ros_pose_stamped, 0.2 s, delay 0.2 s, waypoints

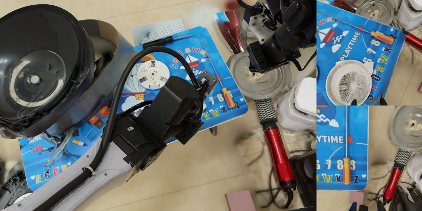R 391 -256 134, 14 5 -99, 23 -97 -2, 18. L 308 -76 132, 43 -56 -71, -81 -59 -2, 21. Camera 108 30 703, 36 -5 -93, -15 -99 0
right_pose: {position: {x: 0.3912, y: -0.2559, z: 0.1338}, orientation: {x: -0.990, y: -0.116, z: -0.073, w: 0.017}}
right_gripper: {position: 0.0184}
left_pose: {position: {x: 0.3083, y: -0.0758, z: 0.1323}, orientation: {x: 0.823, y: -0.423, z: 0.343, w: 0.161}}
left_gripper: {position: 0.0209}

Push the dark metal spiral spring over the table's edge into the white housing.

right_pose: {position: {x: 0.3912, y: -0.2559, z: 0.1330}, orientation: {x: -0.991, y: -0.115, z: -0.068, w: 0.020}}
right_gripper: {position: 0.0183}
left_pose: {position: {x: 0.3079, y: -0.0762, z: 0.1325}, orientation: {x: 0.822, y: -0.424, z: 0.344, w: 0.163}}
left_gripper: {position: 0.0218}
